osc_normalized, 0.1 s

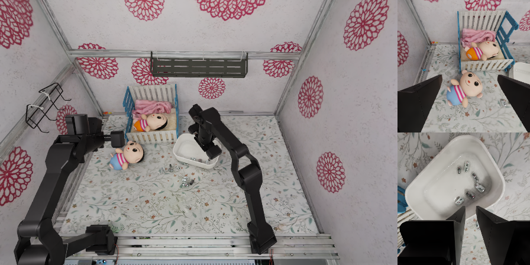R 385 -88 140, 11 6 -99, -82 -55 -12, 17. L 348 303 287, 77 -1 -63, -1 -100 1, 86. Camera -126 -65 881, 63 0 -77, -1 -100 0

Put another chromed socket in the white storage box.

[-0.053, 0.048, -0.051, -0.021, 0.006, 0.048, 0.58, 0.000, 0.000, 0.000, 0.000, 0.000, 0.000, -1.00]
